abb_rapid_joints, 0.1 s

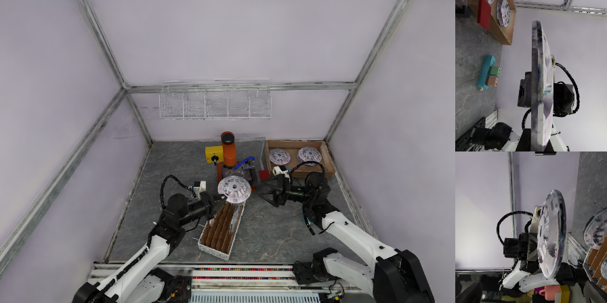R joints 12 61 29 31 -63 90, 248 -99 263, 26 96 0, -1 0 -100, 87. L joints -30 60 28 26 37 -91, 237 45 241, 37 -93 -9, 10 -5 99, 6. Camera -93 58 882, 66 -5 -75, -10 -99 -2
T_ROB_R: MoveAbsJ [11.9,60.9,29.3,30.8,-63.0,89.8], vmax, fine, tool0;
T_ROB_R: g_MoveTo 87.0;
T_ROB_L: MoveAbsJ [-30.1,59.9,28.2,26.0,37.5,-90.6], vmax, fine, tool0;
T_ROB_L: g_MoveTo 5.8;

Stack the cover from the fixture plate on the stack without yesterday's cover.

T_ROB_R: g_MoveTo 88.2;
T_ROB_L: MoveAbsJ [-30.2,59.4,28.4,30.1,37.0,-90.5], vmax, fine, tool0;
T_ROB_L: g_MoveTo 0.0;
